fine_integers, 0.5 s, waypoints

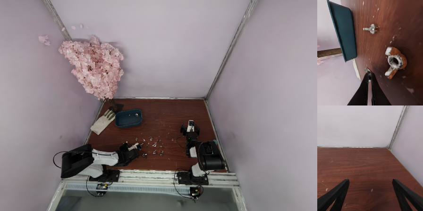R 363 -318 111, 97 -13 -22, -12 -99 7, 93. L 216 200 31, 81 26 -53, -51 -16 -85, 7. Camera -101 -86 930, 63 3 -77, 3 -100 -1
36271,-31800,11076,23587,-719,18679,9268,21612,20042,3088,-17973,13110,-7271,707

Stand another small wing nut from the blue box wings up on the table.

36269,-31779,11078,23576,-716,18690,9262,21636,20232,1935,-17856,12642,-7795,0
